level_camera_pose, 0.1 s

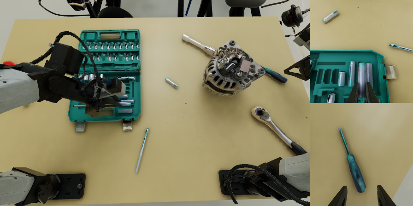R 494 484 310, -22 90 37, 86 0 50, 46. L -118 492 180, 70 72 0, 3 -3 -100, 12. Camera 554, 1 94 34, 100 -1 0
R624621327478590537586500550046 L470623295570572500503497400012

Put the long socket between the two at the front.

R621619327463586536569499573045 L472622296572569501502500400007
